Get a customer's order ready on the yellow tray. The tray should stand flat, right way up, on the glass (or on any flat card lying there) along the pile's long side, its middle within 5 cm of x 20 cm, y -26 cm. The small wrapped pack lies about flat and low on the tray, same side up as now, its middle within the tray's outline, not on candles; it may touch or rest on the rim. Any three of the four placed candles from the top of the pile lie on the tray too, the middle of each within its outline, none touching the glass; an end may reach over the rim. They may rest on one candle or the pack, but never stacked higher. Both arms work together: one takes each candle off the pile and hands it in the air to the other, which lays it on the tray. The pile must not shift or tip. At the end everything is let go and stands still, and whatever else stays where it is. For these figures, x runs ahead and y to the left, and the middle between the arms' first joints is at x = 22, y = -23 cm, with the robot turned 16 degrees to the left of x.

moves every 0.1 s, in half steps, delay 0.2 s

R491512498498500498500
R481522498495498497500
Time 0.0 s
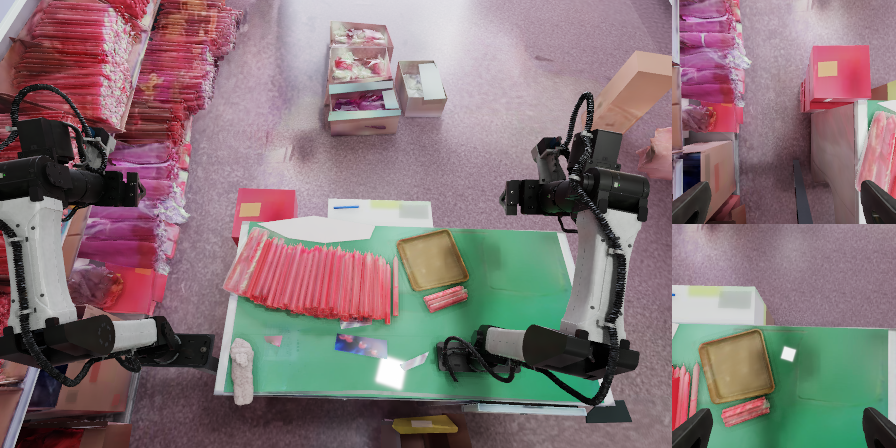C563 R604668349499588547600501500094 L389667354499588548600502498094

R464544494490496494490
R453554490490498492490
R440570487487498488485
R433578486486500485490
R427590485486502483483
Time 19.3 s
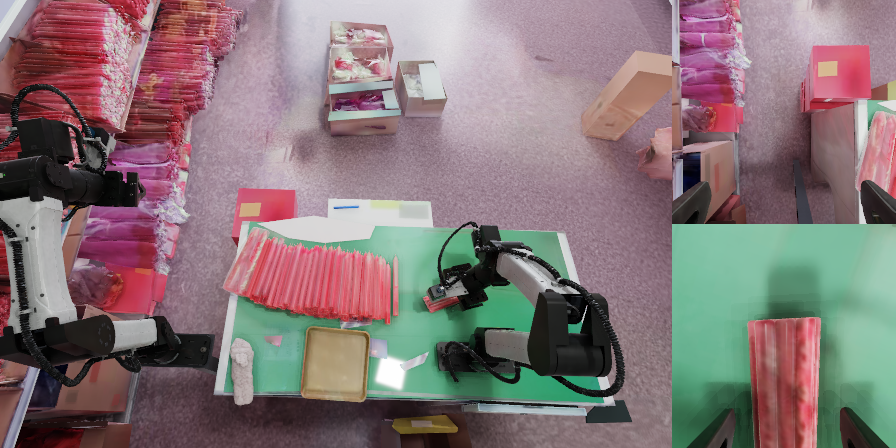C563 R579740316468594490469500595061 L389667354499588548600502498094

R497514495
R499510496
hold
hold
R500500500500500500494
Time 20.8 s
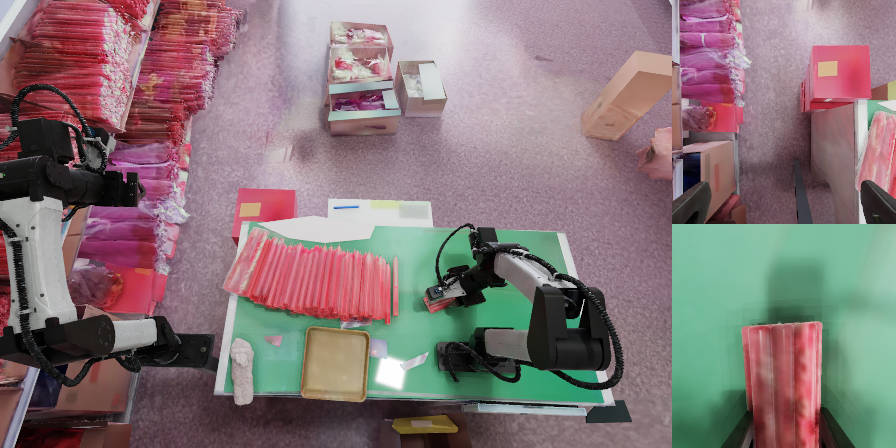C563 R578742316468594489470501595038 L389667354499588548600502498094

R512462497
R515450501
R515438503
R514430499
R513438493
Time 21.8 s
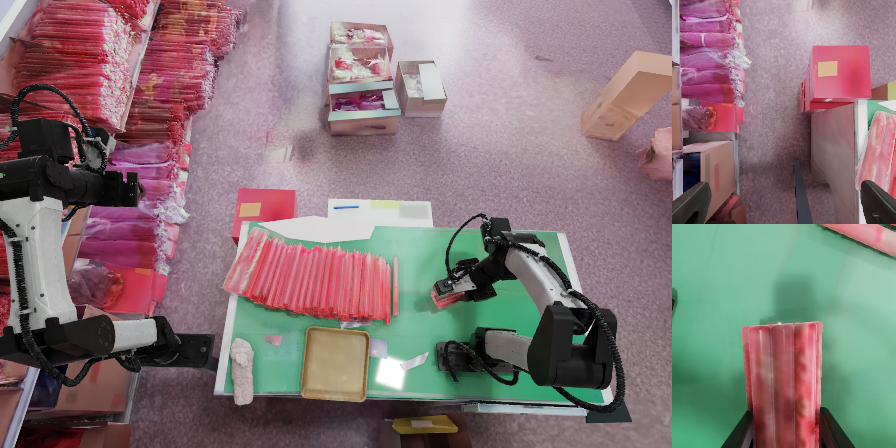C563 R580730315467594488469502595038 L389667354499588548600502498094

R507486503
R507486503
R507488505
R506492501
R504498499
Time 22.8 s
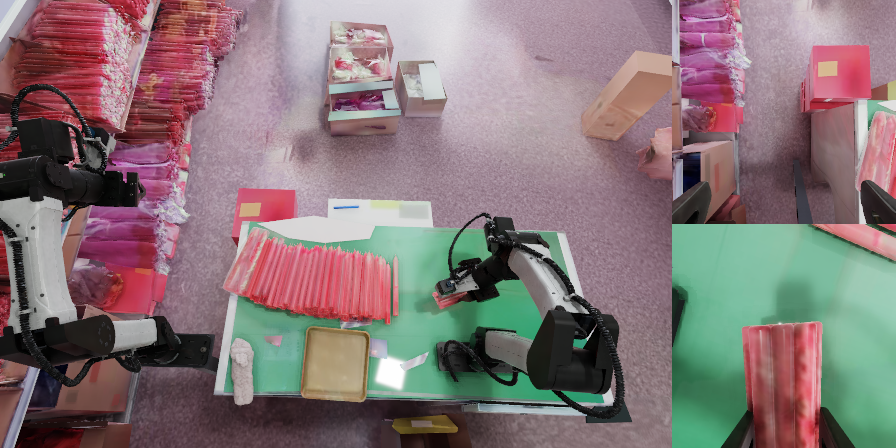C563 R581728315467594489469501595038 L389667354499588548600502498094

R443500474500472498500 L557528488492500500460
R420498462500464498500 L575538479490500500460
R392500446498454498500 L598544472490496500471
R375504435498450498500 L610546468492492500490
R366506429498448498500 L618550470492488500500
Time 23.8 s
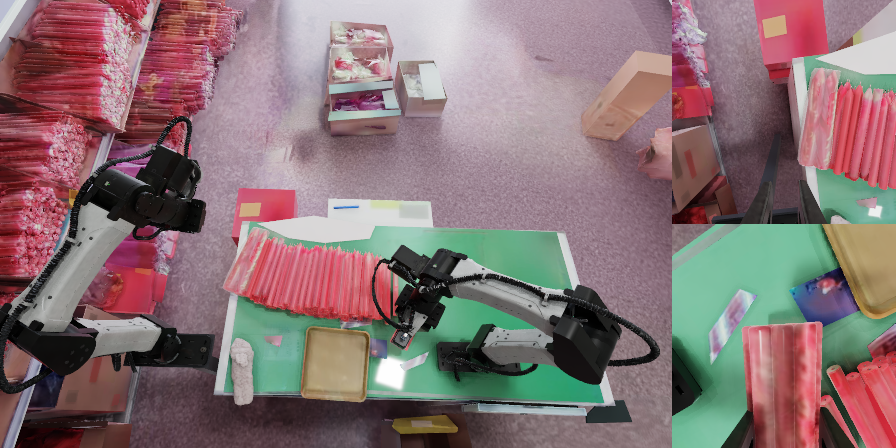C563 R543727292488595470412504547038 L431685343504595530599500485016

R366522419499450506500 L631570482487482499500
R378528428497454507500 L633568481487484499500
R408546453497472507500 L642560483489486496500
R429562473497484507500 L650554484488488492500
R454562485497492507500 L653554481488490490500
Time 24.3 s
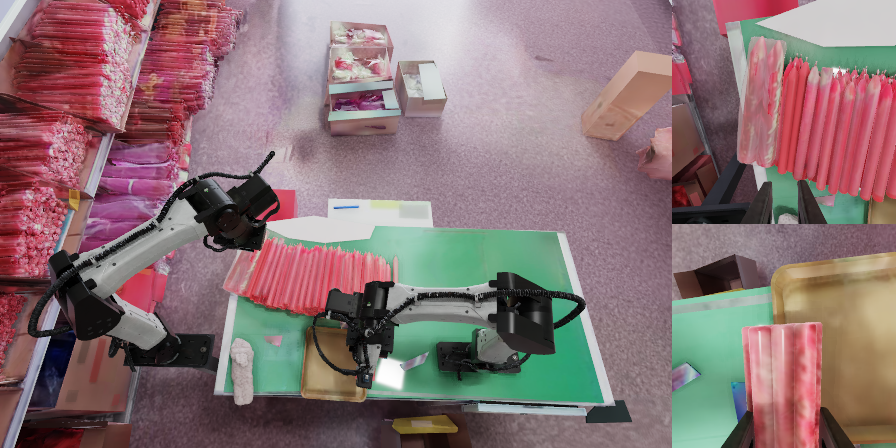C563 R518731276500595468401504512038 L461702337499599516599503486016

R461556492497496507500 L650558475486492491500
R468546493498496509500 L638558474484492493500
R476544491498498509500 L625558475485494495500
R481536490497498507500 L604552479485494495500
R489532488 L586548481485496497500
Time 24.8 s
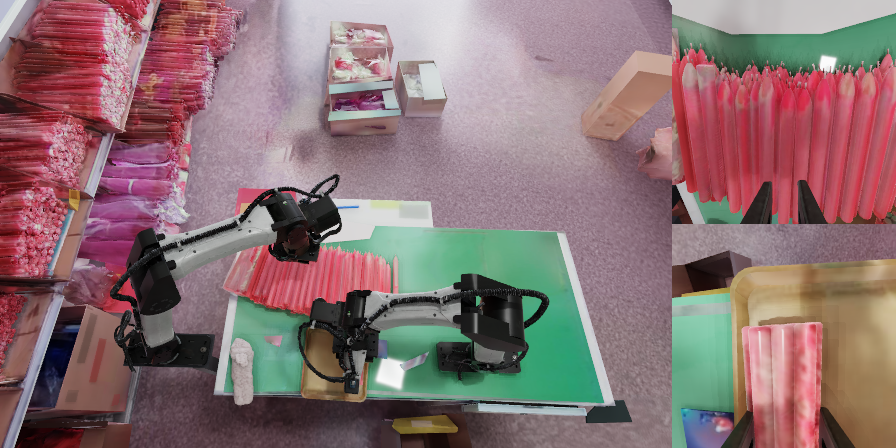C563 R514737277499595468401502510038 L487714334502600509599500486016

R495530487 L560538485487496499500
R499530488 L544530486490496500500
R501530487 L522518487492496502500
R501528487 L512510487494498501500
R501524487 L504508489495498503500
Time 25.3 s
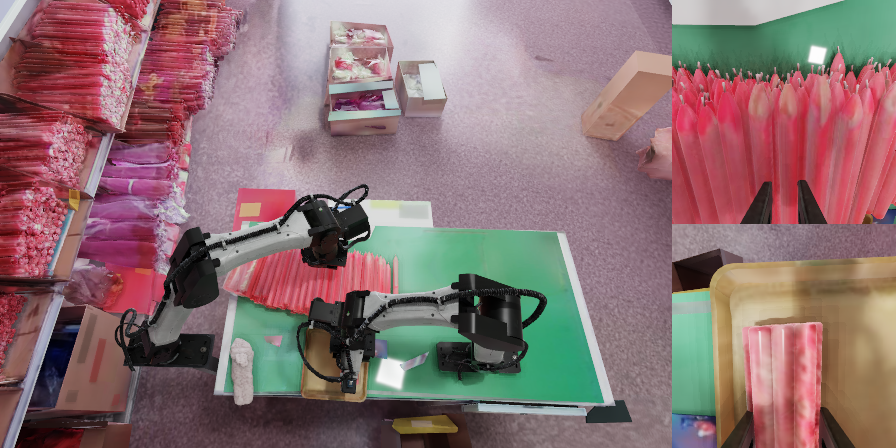C563 R513739277496595468401500510038 L500721333504600504599496487016

R498512490 L504506489
R496502493 L504506489
R499502496 L502508489
L497510488495498505500
L494508489497500505500
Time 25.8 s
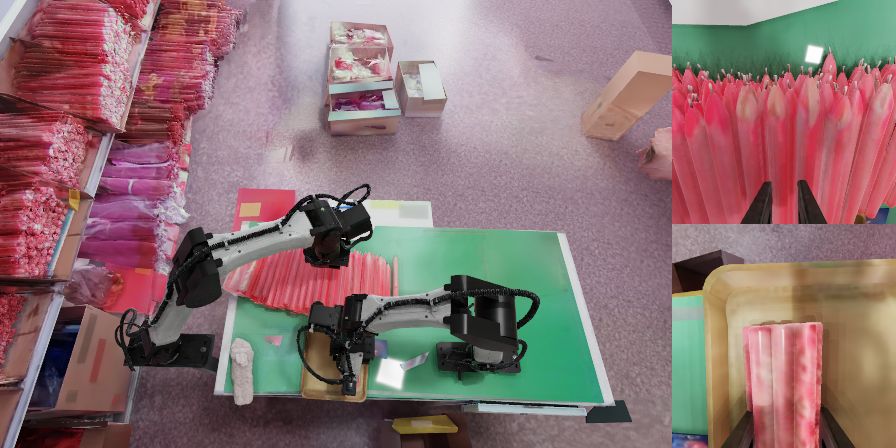C563 R513741276497594467400500509038 L501721332505600503599495488016

L492502493
L493500495
L493500497
L496500499
hold
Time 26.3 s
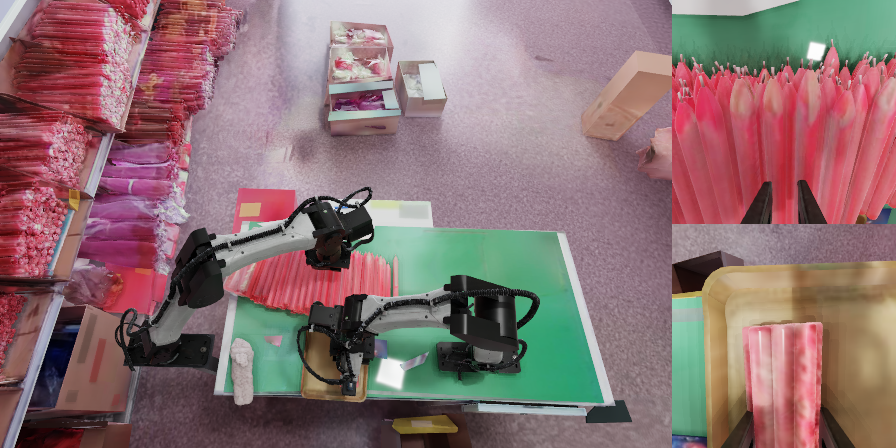C563 R513741275497594467400500509038 L501722331504600502599497488016

hold
hold
R502500500500500498515
R502500500500500498515
R502500500500500498510
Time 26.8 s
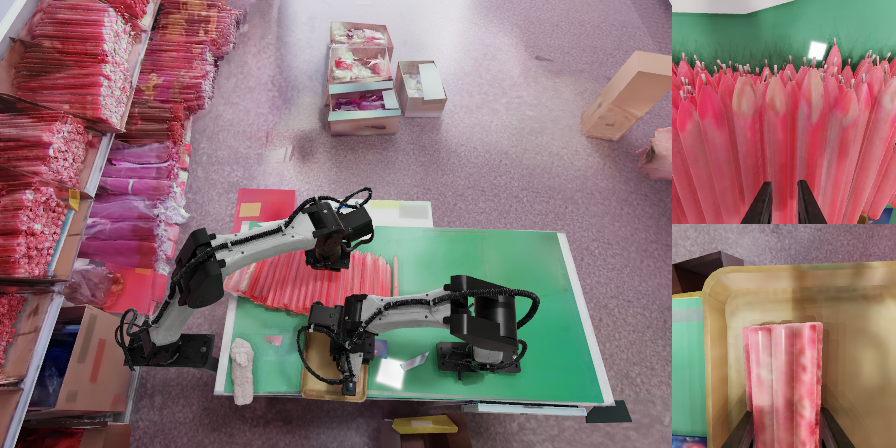C563 R513741275497594466400500509047 L500722331503600502599497488016

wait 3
R500482502 L495506505498498502500
R500466500 L492514510497496505500
R500446502 L492518510497496505500
R496426501 L493524508497496507500
R485416505509500504500 L495524505497498507500
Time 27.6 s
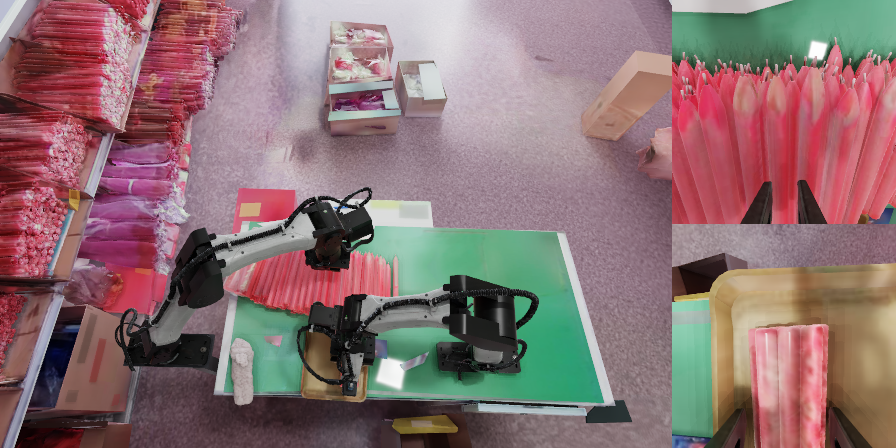C563 R514740275500594466400503509052 L500723331502600502599498488016

R477410507517500504500 L495524505497498505500
R456406516535502503507 L495520507
R444406526553504501507 L495518507497498505500
R432404537569508495510 L495516505
R432416546577512489506 L495516507
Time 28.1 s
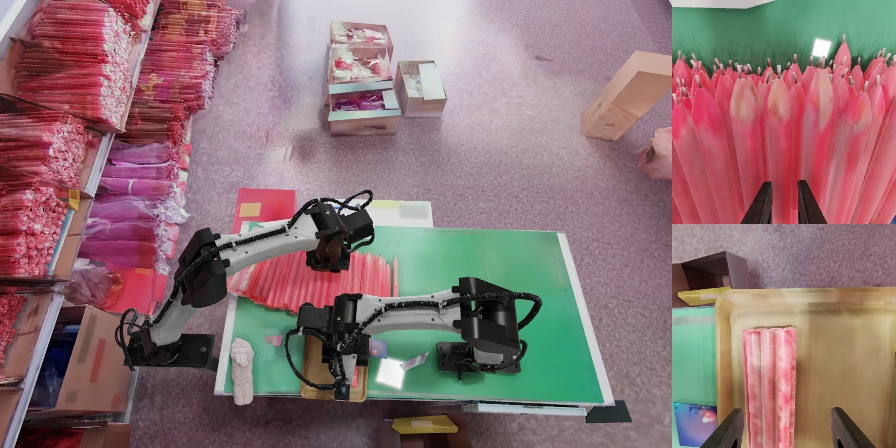C563 R503724274497598478400498506060 L500725331501600501599500488016

R448436552576516483507 L497512507
R465444557572516484500 L497510507
R488452556560516485500 L497508507
R497456554549512489500 L497506507
R508466545535510492500 L499502506
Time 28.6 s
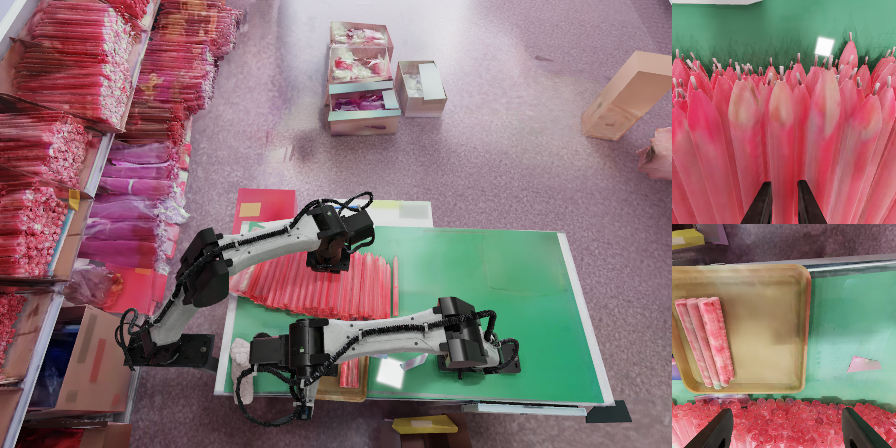C563 R489715276501599513400500510068 L499726331499600500599501488016

R512474536525508494500 L499502506
R511478530520506498500 L499502506
R505482523516504500500 L499502504
R501482522515502501500 L499502504
R498484521513502503500
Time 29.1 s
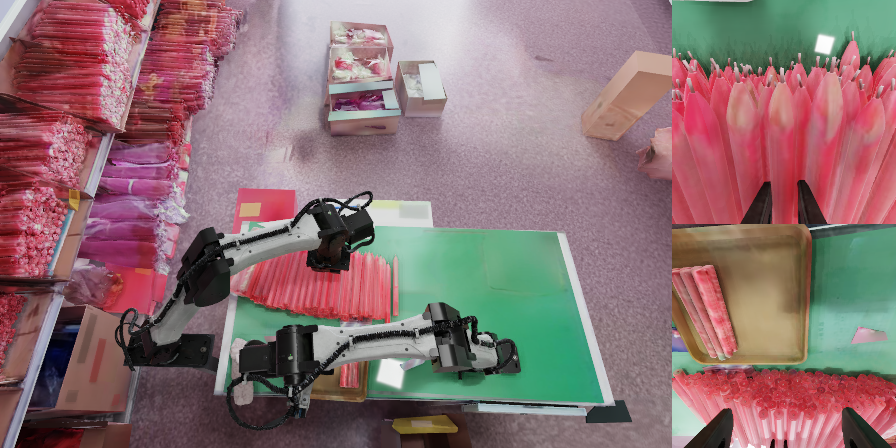C563 R491713279505598520401503512068 L500726331499600499599500489016

R498484517511502502500
R499490513509502502500
R499492506
hold
hold
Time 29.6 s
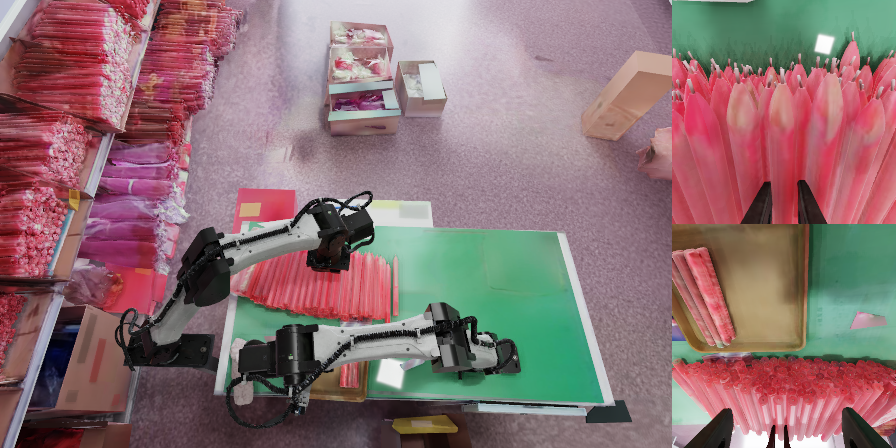C563 R490711281505596526401501514068 L500726331499600499599500489016

hold
hold
L500500502502500500495
L500500502502500500495
L500500502502500500495
L502502502502500500495
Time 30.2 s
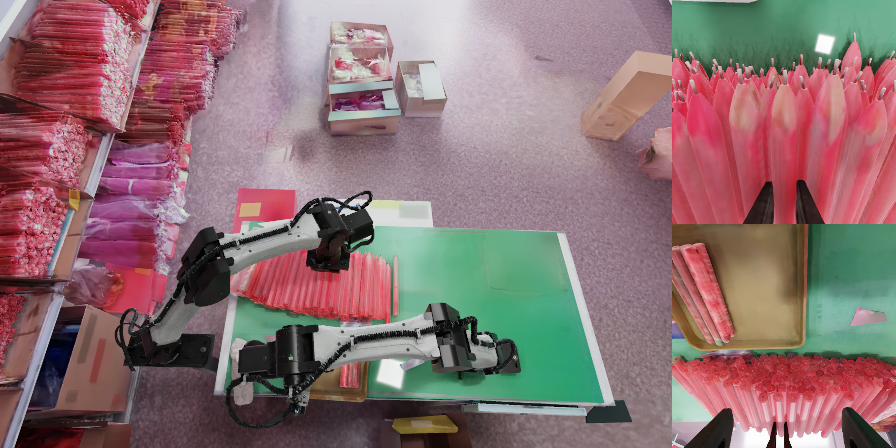C563 R490711281505596527401501514068 L499726331499600498599501489013

L502502502502500500495
L502500502502500500495
L502492502503500497508
L502484502
L505472503505500493500
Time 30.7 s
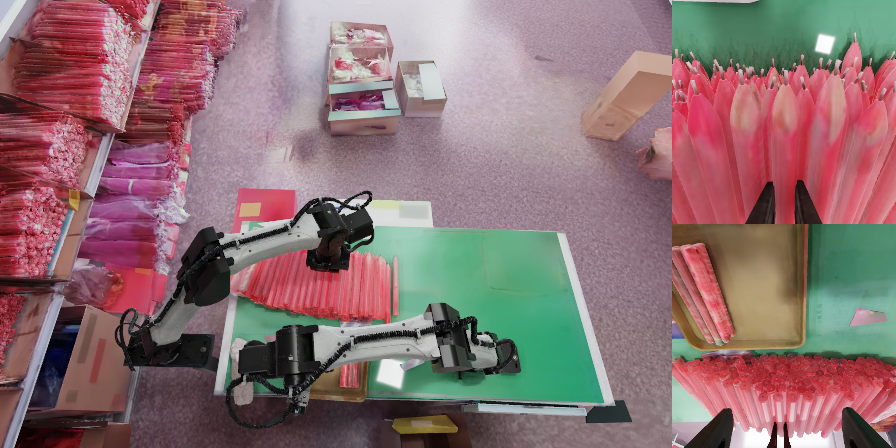C563 R490711281504596527401501514068 L499726331499600498599501489013

L505458503508500488500
L507442503509500486500
L507428503510500481500
L507420503512500479500
L509416502511500477500
L508426498508500480500
L505442497507500484500
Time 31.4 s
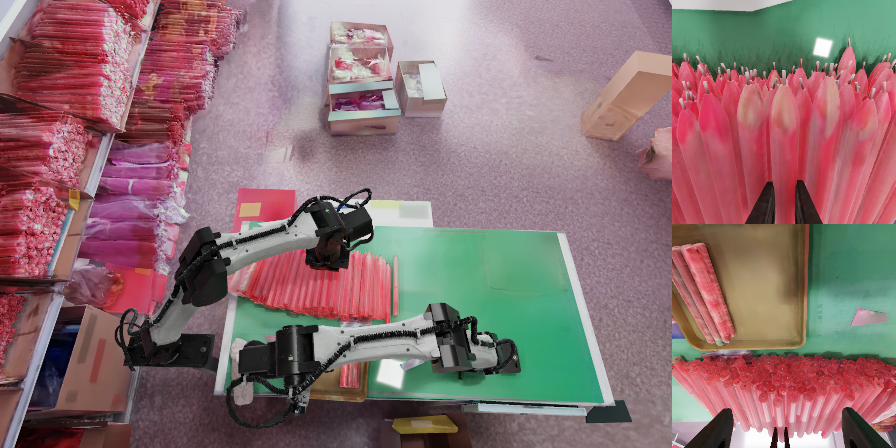C563 R491711281505596527401501514068 L499722332503600502599498489013

L505452497505500487500
L505454497503500487500
L505454495503500487500
L505454495503500487500
L505458495503500487500
L505466495502500489500
L505484495
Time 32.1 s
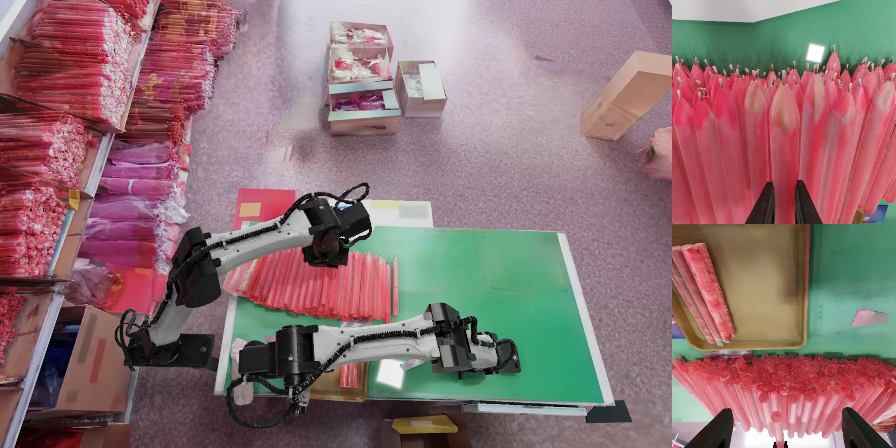C563 R491711281505596527401501514068 L499716333507600504599493489013

L505502495
L503508495
L503508495
L501508496
L501508496
L501508496
L502506498
L502506500
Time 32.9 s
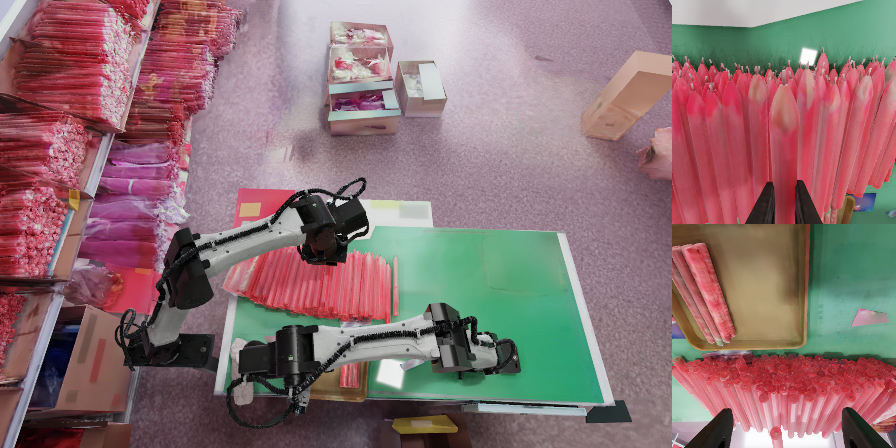C563 R491711281505596527401501514068 L499714332509600505599492490013

L502506500
L502506500
L497508484499502504500
L491510469497502507500
L483516440495504513500
L479512412493506516500
L477502386495506513500
L470494371496504511500
L472480381
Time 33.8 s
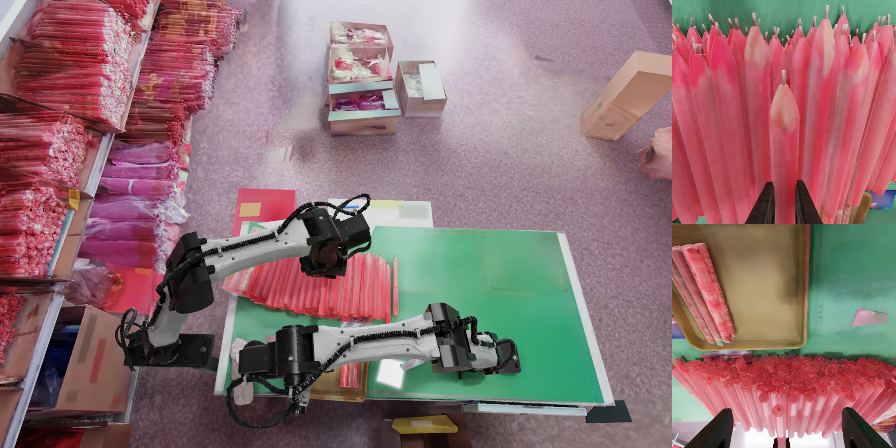C563 R491711281505596527401501514068 L496721318498600499599502486013

L482472398
R498504502 L491474430503494493500
R499508506 L493478450503494493500
R501518512504500499500 L496480474503494493500
R498524519508500500500 L497480488503496495500
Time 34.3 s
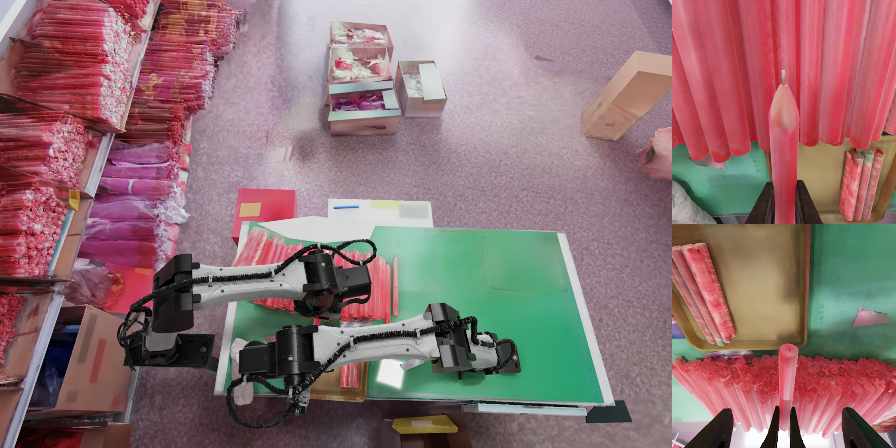C563 R491712281506596527401502514068 L493721301496600499599504485013

R497530525511500502494 L499478496503498495500
R495532532515500503494 L498478498
R491522533513498505488 L497478497
R488512529512498508488 L497478497
R487500523510498508488 L497480497
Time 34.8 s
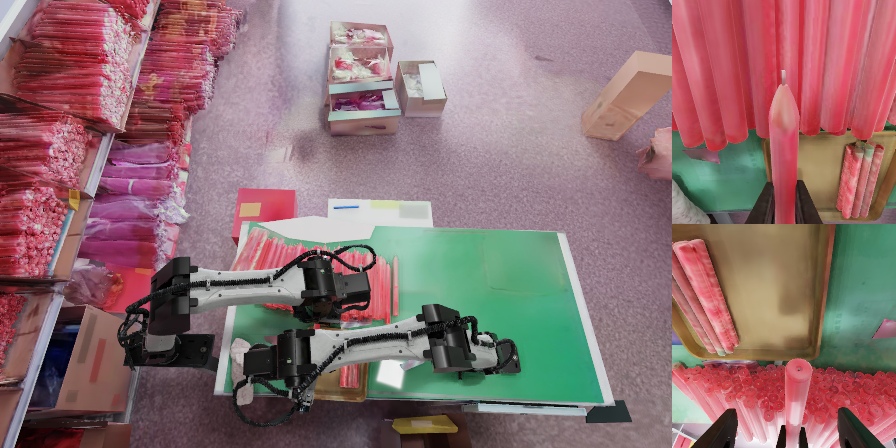C563 R493720283509595530401505513056 L493720299497600499599503487013

R488492521508500507488 L495488497
R490488521508500507491 L496496499
R492488518505500505500 L496502499
R494488518505500505500 L496502501
R494488518505500505500 L496502499
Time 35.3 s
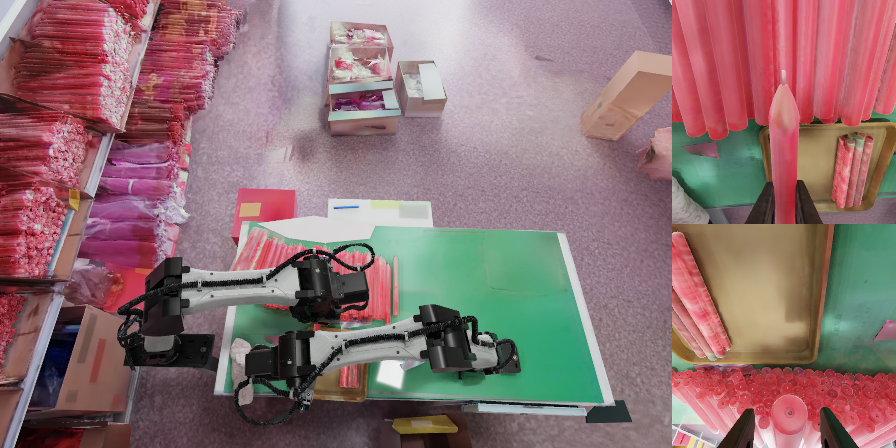C563 R492721284508595532401503513041 L494718299500600500599500487013

R496488517505500503500 L496502501
R497492513 L496502501
R498496509 L496502501
L496502501
L496502501
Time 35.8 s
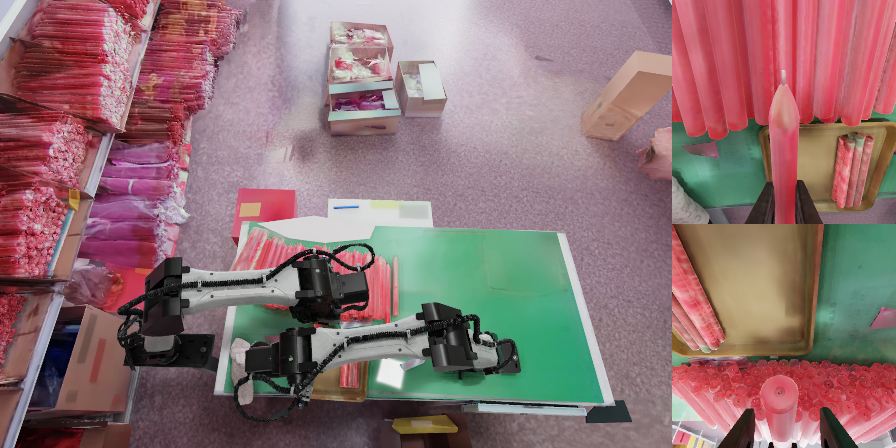C563 R491720286506594534401501514041 L494718299500600500599500487013

L496502501
hold
hold
hold
hold
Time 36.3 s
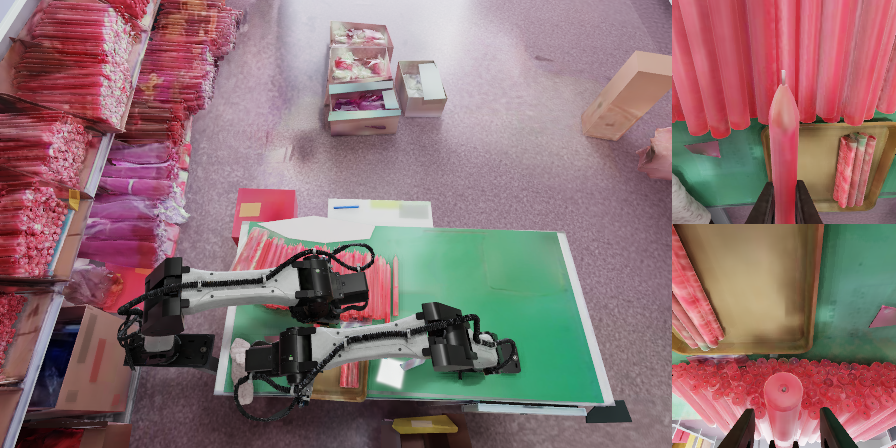C563 R491719286506594534401501513041 L493718299499600500599501487013

hold
R504504499
R504504499
R506504499500500498494
R510504498500500498494
R510504498500500498488
R510506498500500498488
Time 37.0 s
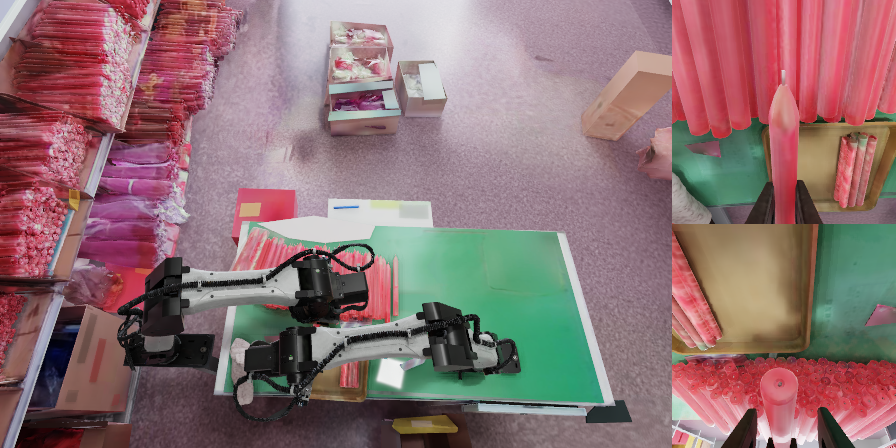C563 R491719286505594534401501513033 L493718299499600500599501487013

R510506498500500498488
R510506498500500498488
R510506498500500498488
R510506498500500498491
R508504498500500500493 L504502499
